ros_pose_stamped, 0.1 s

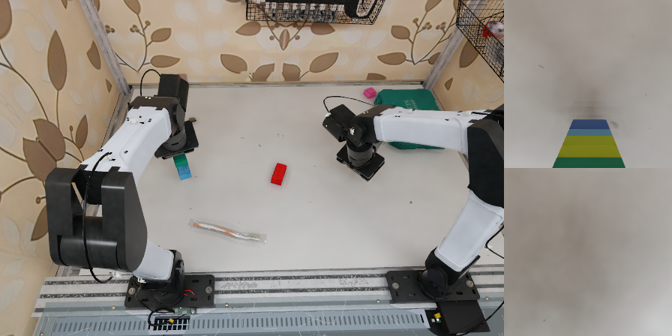R 310 -194 65, 26 -33 -91, -75 -66 3, 58. L 319 305 150, 40 14 -90, 33 -94 0, 31. Camera -175 122 748, 58 -1 -81, -2 -100 0
right_pose: {position: {x: 0.3104, y: -0.1943, z: 0.0646}, orientation: {x: 0.892, y: -0.399, z: 0.189, w: 0.101}}
right_gripper: {position: 0.0580}
left_pose: {position: {x: 0.3188, y: 0.3047, z: 0.1501}, orientation: {x: -0.962, y: -0.162, z: -0.216, w: 0.038}}
left_gripper: {position: 0.0312}

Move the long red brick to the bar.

right_pose: {position: {x: 0.3116, y: -0.2096, z: 0.0665}, orientation: {x: 0.884, y: -0.412, z: 0.198, w: 0.095}}
right_gripper: {position: 0.0589}
left_pose: {position: {x: 0.3190, y: 0.3047, z: 0.1501}, orientation: {x: -0.962, y: -0.162, z: -0.217, w: 0.037}}
left_gripper: {position: 0.0000}
